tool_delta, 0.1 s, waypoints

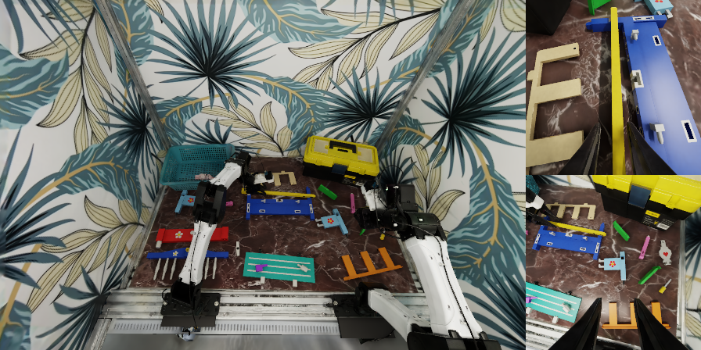R 365 654 358, -9 83 56, 99 -1 17, 46. L 25 858 599, 70 72 -5, -8 1 -100, 37. Camera 893, 2 78 63, 100 -2 0

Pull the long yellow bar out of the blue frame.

R500500500499500500501 L509504509501499500499
